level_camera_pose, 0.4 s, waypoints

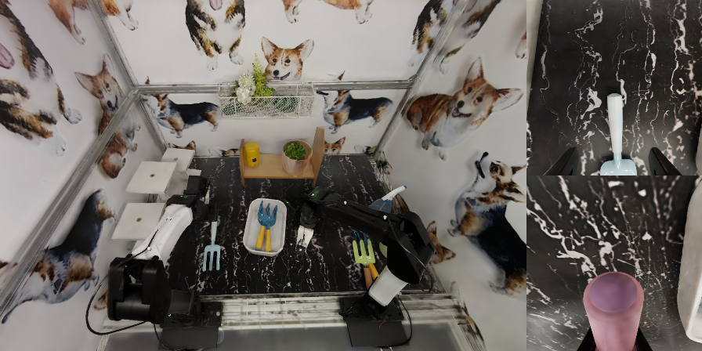R 164 763 376, 9 98 16, -93 2 36, 22. L -220 739 425, -1 92 40, 100 0 2, 56. Camera 872, 0 76 64, 100 0 0
R541691344509598516407502536022 L445685356499592540600500502056

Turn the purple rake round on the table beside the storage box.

R541689345509598518407502537000 L445685356499592540600500502055
